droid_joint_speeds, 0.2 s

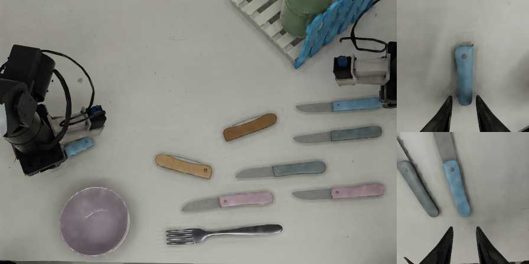R joints -3 108 76 -57 1 -84, 344 -322 44, 0 -2 -100, 99 -12 1, 35. L joints -10 90 49 -50 -1 54, 239 263 19, 0 0 -100, -90 -43 0, 36. Camera -2 -3 853, 32 1 -95, 1 -100 -1

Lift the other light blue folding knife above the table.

[0.00, 0.01, 0.00, 0.00, 0.00, 0.00, 0.62, 0.00, 0.01, 0.01, 0.00, 0.00, 0.00, 0.61]
